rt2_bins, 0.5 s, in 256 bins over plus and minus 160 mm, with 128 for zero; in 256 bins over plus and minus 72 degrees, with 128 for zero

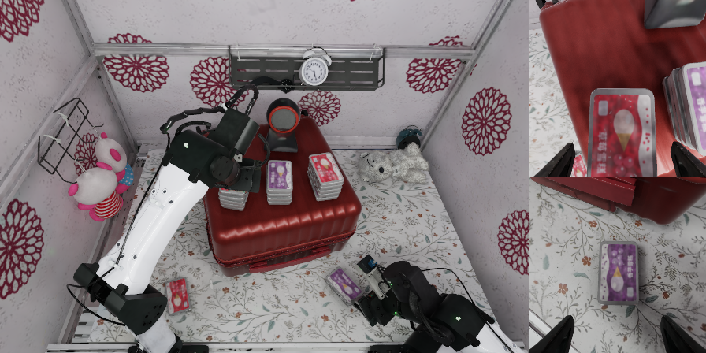R 138 -194 98, 46 35 -82, 60 -80 0, 80. L 325 136 337, 55 -7 -83, -13 -99 0, 86. Camera -121 77 879, 64 -2 -77, -1 -100 1

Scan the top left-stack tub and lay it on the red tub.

0 127 128 128 128 128 128 33 128 128 128 128 128 128 12
